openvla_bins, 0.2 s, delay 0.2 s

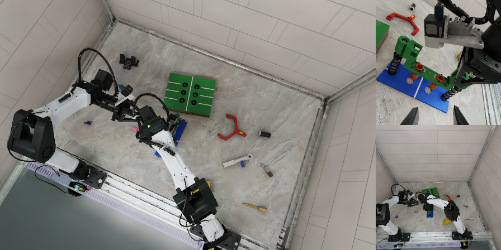R -100 86 915, 0 31 95, -91 -39 12, 26. L -193 -33 889, 89 40 21, -16 71 -69, 33. Camera 1012, 0 -26 -97

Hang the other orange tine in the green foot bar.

129 128 128 128 128 128 0 128 128 128 128 128 128 89
